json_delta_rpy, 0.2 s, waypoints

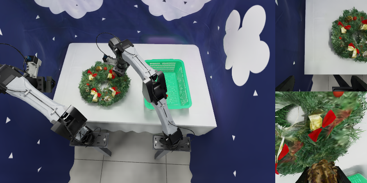R 374 79 132, 6 17 -98, 94 -35 -1, 41. L 186 397 307, 55 -1 -83, 0 -100 1, 92. Camera -171 -43 953, 46 2 -89, 4 -100 1

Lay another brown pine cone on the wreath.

{"right": {"position": {"x": 0.0, "y": 0.0, "z": -5.0}, "rotation": {"roll": 0.6, "pitch": -0.1, "yaw": -0.1}, "grip": 0.00}, "left": {"position": {"x": 0.5, "y": -0.2, "z": 0.0}, "rotation": {"roll": -0.1, "pitch": 0.3, "yaw": 0.3}}}
